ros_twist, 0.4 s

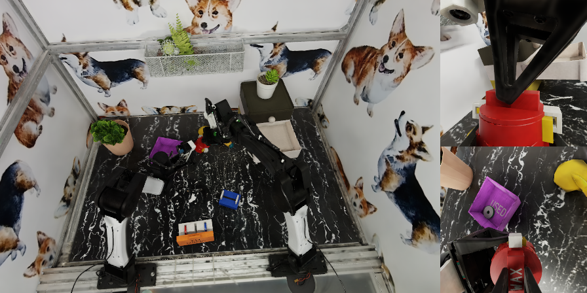R 441 3 192, 33 54 -78, 33 -84 -44, 16. L 442 25 149, 56 -83 6, -79 -55 -26, 56. Camera -110 -26 954, 56 -3 -83, -6 -100 -1

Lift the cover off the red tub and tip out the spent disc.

right_twist: {linear: {x: 0.001, y: 0.002, z: 0.011}, angular: {x: 0.05, y: -0.26, z: 0.46}}
right_gripper: {position: 0.000}
left_twist: {linear: {x: 0.000, y: 0.002, z: 0.000}, angular: {x: 0.00, y: 0.00, z: 0.00}}
left_gripper: {position: 0.043}
